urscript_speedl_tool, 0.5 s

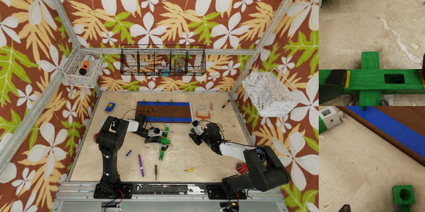R 228 826 437, -48 63 61, 77 -2 63, 42. L 9 854 402, 86 48 -18, -21 1 -98, 22. Camera 874, 1 78 63, 100 -1 0

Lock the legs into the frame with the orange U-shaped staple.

speedl(in_tool([0.013, 0.112, 0.014, -0.52, 0.05, 0.37]), a=5) # right
rq_move(140) # right
speedl(in_tool([0.000, -0.001, 0.000, 0.00, 0.00, 0.01]), a=5) # left
rq_move(255) # left
